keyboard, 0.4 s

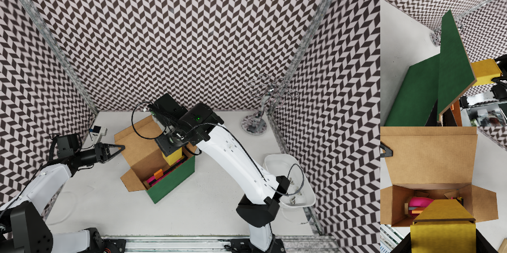R -72 484 330, -32 86 40, 76 -2 65, 63. L -282 580 364, 90 15 40, 30 -89 -35, 4. Camera 797, -1 77 64, 100 1 0

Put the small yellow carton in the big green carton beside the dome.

R> a13 f32 w15 k3 l2 x5 L> x4
